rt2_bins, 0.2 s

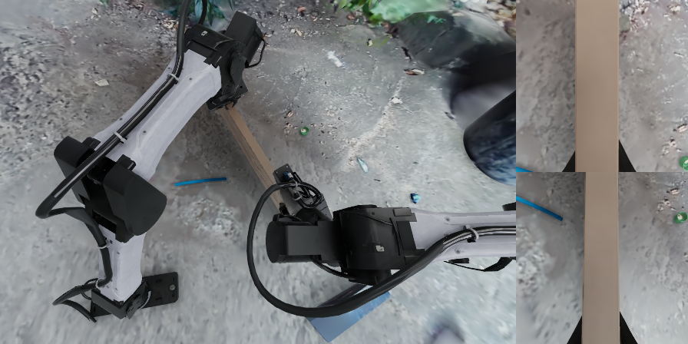R 145 14 155, 55 12 -82, 38 -92 12, 21. L 448 139 166, 47 8 -88, 37 -92 12, 21. Camera 60 134 632, 33 -12 -93, -15 -99 8

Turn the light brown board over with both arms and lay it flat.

0 125 109 127 122 125 132 255 123 112 128 122 125 131 255
